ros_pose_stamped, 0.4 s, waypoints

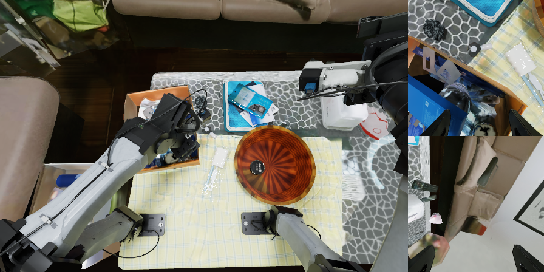R 314 -283 466, 90 -16 -41, 44 29 85, 92. L 260 50 155, 30 -27 -91, -80 -60 -8, 70. Camera 54 1 736, 34 -1 -94, -1 -100 1
right_pose: {position: {x: 0.3138, y: -0.2834, z: 0.4661}, orientation: {x: 0.532, y: 0.650, z: 0.266, w: 0.472}}
right_gripper: {position: 0.0919}
left_pose: {position: {x: 0.2597, y: 0.0497, z: 0.1547}, orientation: {x: 0.871, y: -0.447, z: 0.199, w: 0.054}}
left_gripper: {position: 0.0698}

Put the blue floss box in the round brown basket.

right_pose: {position: {x: 0.3139, y: -0.2834, z: 0.4661}, orientation: {x: 0.532, y: 0.651, z: 0.266, w: 0.472}}
right_gripper: {position: 0.0922}
left_pose: {position: {x: 0.2877, y: 0.2019, z: 0.1526}, orientation: {x: 0.910, y: -0.379, z: 0.164, w: 0.029}}
left_gripper: {position: 0.0704}
